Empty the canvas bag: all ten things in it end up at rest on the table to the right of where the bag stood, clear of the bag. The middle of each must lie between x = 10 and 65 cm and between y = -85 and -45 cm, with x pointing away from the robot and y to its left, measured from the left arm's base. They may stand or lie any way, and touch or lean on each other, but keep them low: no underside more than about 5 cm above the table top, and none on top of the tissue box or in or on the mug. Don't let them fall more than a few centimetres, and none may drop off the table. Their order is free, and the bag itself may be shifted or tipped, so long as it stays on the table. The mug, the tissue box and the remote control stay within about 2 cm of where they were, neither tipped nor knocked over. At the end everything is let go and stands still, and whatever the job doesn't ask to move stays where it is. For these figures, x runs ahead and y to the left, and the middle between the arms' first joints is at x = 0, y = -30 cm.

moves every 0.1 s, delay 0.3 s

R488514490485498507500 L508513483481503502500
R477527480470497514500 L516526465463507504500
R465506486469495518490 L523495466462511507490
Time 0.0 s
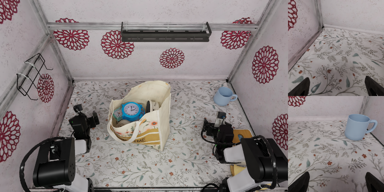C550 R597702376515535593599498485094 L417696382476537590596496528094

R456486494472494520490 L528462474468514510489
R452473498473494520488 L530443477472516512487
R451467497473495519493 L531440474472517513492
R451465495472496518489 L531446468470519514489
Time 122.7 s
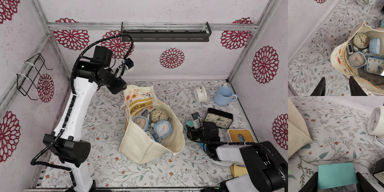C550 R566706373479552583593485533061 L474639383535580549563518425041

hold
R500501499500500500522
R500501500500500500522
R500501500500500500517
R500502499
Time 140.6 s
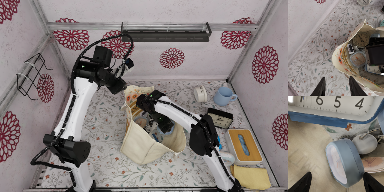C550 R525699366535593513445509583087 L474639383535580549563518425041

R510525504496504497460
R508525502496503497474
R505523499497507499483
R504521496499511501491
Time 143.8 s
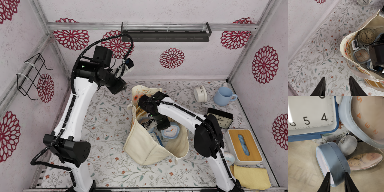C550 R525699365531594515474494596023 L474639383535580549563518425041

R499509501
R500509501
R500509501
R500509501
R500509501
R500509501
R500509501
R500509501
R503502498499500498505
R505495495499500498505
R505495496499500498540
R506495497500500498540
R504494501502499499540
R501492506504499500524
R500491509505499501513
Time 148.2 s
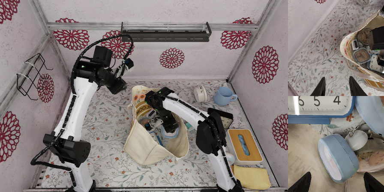C550 R531699366529596505464506593089 L474639383535580549563518425041

R504523505497499495500
R504526504497500495500
R503524503497500495500
R503519503498500496500
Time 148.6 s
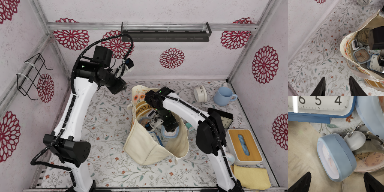C550 R531699366529596506460507591089 L474639383535580549563518425041

R503516503499500496460
R503515503499500496460
R503516503499500496460
R506516498497500495472
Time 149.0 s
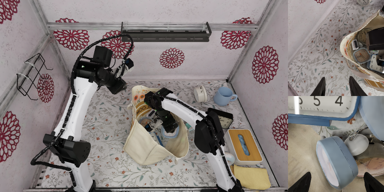C550 R531701366530595504460509591079 L474639383535580549563518425041

R506515496496500495477
R506515496496500495477
R506515496496500495477
R506514496496500496490
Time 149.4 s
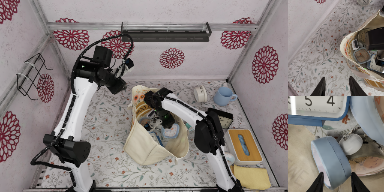C550 R530701368529595507459505591046 L474639383535580549563518425041

R506514496496500496490
R504511492500505497490
R503507488504509498490
R502504484507513500490
R502501482508516502490
R501501482506515503490
R500500482504514503490
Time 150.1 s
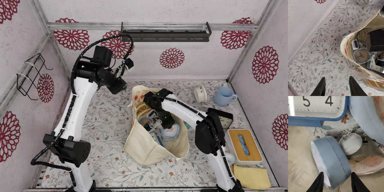C550 R530701368530595510462502593045 L474639383535580549563518425041

R499501484501510503490
R498502485498507503490
R498502485496504502490
R498502486496503502490
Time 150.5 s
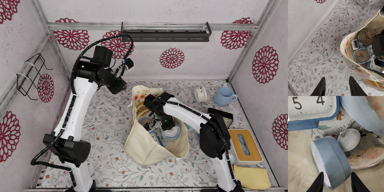C550 R531700366530594517473491596045 L474639383535580549563518425041

R498502486496503502490
R498502486496502502490
R498502486495502502490
R498502487495501502490
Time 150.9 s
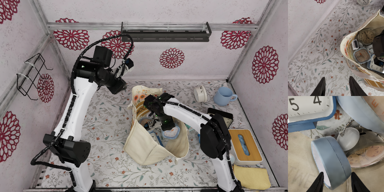C550 R531700366531594518476489596045 L474639383535580549563518425041

R498503488495500502490
R499503489495500501490
R499502491495500501490
R499502493496500501490
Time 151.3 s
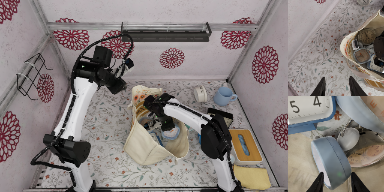C550 R531700366530594518478488597045 L474639383535580549563518425041

R499502493496500501490
R499502494496500500490
R499502495497500500490
R499502496497500500490
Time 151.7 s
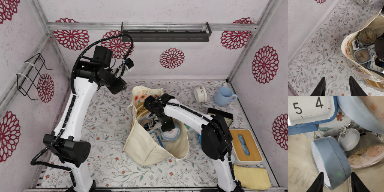C550 R531700364530594517478489597045 L474639383535580549563518425041

R499502496
R499502497
R499502498
R499502498
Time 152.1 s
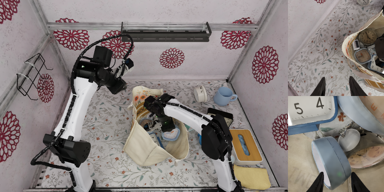C550 R531700364529594516479490597045 L474639383535580549563518425041

R499502499
R499502499
R499502499
R499502499
R499502499
R499502500
R499502500
R499502500
R499502500
R499502500499499500531
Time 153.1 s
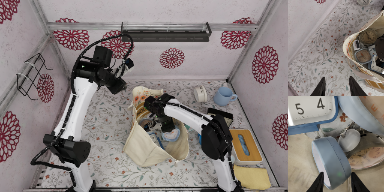C550 R531700363529595515479491597045 L474639383535580549563518425041

R499502500499499500531
R501501502500499499523
R503499512506499498500
R505499514506499497500
R505499514506499497500
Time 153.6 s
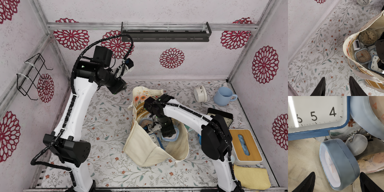C550 R529701359527596509479497598075 L474639383535580549563518425041

R506501512507505498500
R505502509509510500500
R504505506508514502500
R504506504508517504500
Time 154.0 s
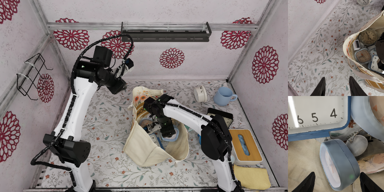C550 R529701360527596509479497598075 L474639383535580549563518425041

R499501503507514507500
R497497502506509508500
R494492501507506509494
R492487500507504509494
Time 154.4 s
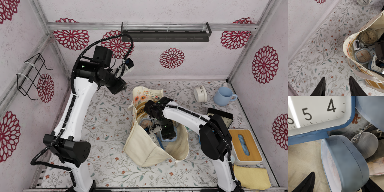C550 R533705358532595507489496599075 L474639383535580549563518425041

R490484500507503509493
R489482500508502509500
R490485501508502508500
R489487501508501507500
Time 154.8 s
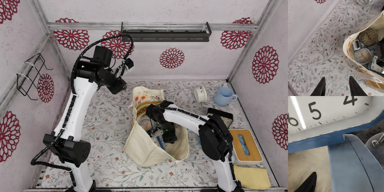C550 R535709354533595501494500600069 L474639383535580549563518425041

R488488504508500507500
R488489507509500507500
R488488508508500507500
R488486509508500508500
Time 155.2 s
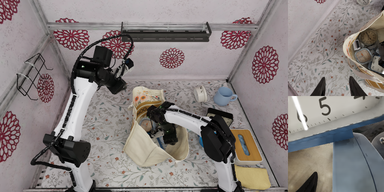C550 R535708351532595501496501600066 L474639383535580549563518425041

R488485509508500508500
R488485509508500508500
R488485509508500507500
R489486509508500507500
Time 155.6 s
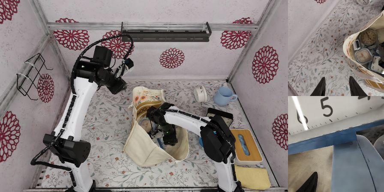C550 R535709351532595501496501600066 L474639383535580549563518425041

R492491508506500505500
R495496507504500503500
R498500504
R500501503
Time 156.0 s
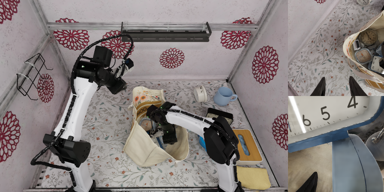C550 R533706352527596505496496600066 L474639383535580549563518425041

R501501502
R501500501
hold
R501501502
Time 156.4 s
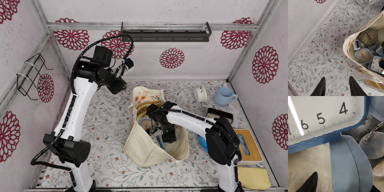C550 R532705353525597507496493600066 L474639383535580549563518425041

R501502504
R501502504500500499460
R501502504500500499460
R500502503500500499475
R500502503500500499483
R500502503500500499483
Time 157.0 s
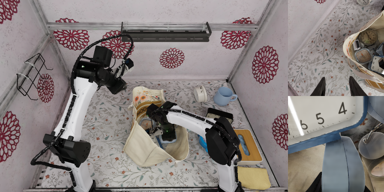C550 R532705353525597508496493600043 L474639383535580549563518425041

R501502503500500499483
R500502503
R500502502
R498499501503506500490
R496496499506512502490
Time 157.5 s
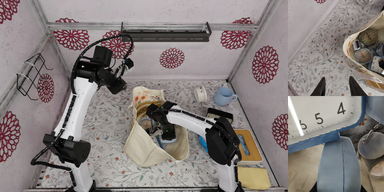C550 R532705353524597508496493600039 L474639383535580549563518425041

R495493499508517503490
R494491499510519504490
R492488498511519505490
R491485498512519506490
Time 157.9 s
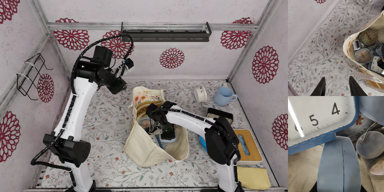C550 R531705354525597508503491600039 L474639383535580549563518425041

R492486499510514506490
R494487499507509505490
R496488500506505505490
R497489500505503504490
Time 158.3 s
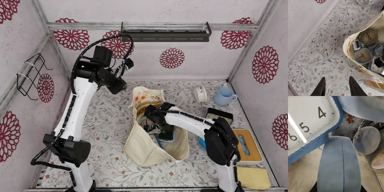C550 R530705353526596511520484597039 L474639383535580549563518425041

R497489500504501504490
R498489499504501503490
R498491499503500502490
R500496498
